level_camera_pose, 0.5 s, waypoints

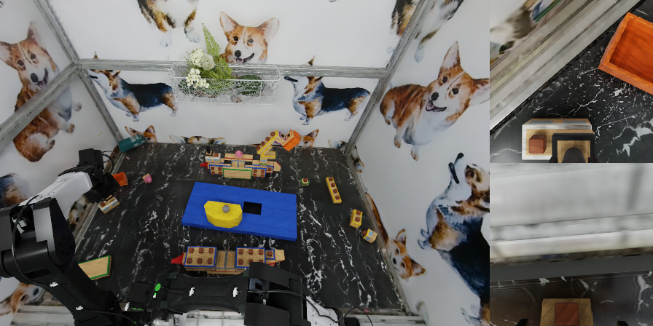R -156 776 139, 2 97 25, -99 -1 12, 52. L -520 713 459, -37 87 34, 67 -1 74, 18. Camera 803, 2 76 65, 100 -2 0
R461694285502597525401499512052 L370678365463587534567499574018

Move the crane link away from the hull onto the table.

R462696286503597525401500513051 L370678365463587534567499574000
